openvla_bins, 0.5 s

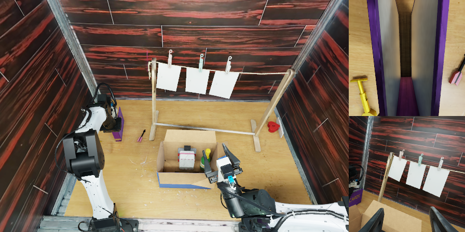R 130 113 595, -30 -88 36, 95 -33 -1, 65. L -311 74 968, -1 42 91, 100 -5 3, 32. Camera 893, 0 -63 -78

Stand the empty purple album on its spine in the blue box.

126 129 129 127 128 125 183 128 128 127 127 128 128 70
